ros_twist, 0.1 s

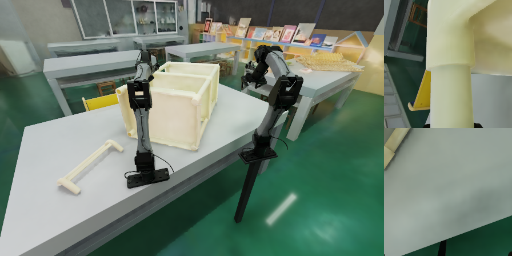R 269 -353 308, 47 0 -88, 0 -100 -1, 92. L 596 261 321, 86 14 -49, -34 -54 -77, 31. Camera -562 248 664, 79 -22 -56, -27 -96 0

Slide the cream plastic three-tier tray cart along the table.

right_twist: {linear: {x: 0.136, y: -0.011, z: 0.014}, angular: {x: -0.14, y: -0.30, z: 0.24}}
right_gripper: {position: 0.092}
left_twist: {linear: {x: 0.017, y: 0.005, z: 0.035}, angular: {x: 0.01, y: -0.14, z: 0.01}}
left_gripper: {position: 0.062}
